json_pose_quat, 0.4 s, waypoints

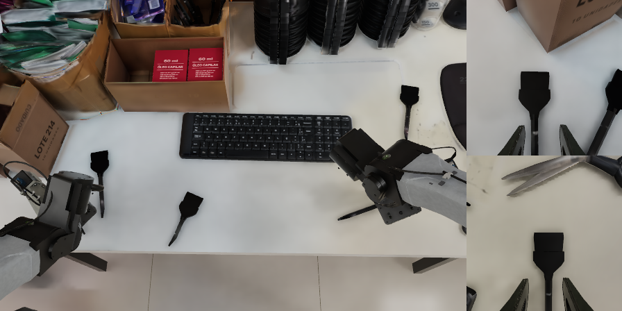R 274 -257 43, 21 -37 -91, -93 -35 -7, 36. L 252 396 36, 47 39 -79, 72 -69 8, 36. Camera 14 3 864, 39 6 -92, 1 -100 -6
{"right": {"position": [0.274, -0.257, 0.043], "rotation": [0.093, 0.798, -0.562, 0.196], "gripper": 0.036}, "left": {"position": [0.252, 0.396, 0.036], "rotation": [0.089, -0.865, -0.381, -0.313], "gripper": 0.036}}

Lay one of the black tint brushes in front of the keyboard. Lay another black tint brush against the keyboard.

{"right": {"position": [0.275, -0.236, 0.040], "rotation": [0.084, 0.794, -0.572, 0.186]}, "left": {"rotation": [0.088, -0.866, -0.381, -0.312]}}
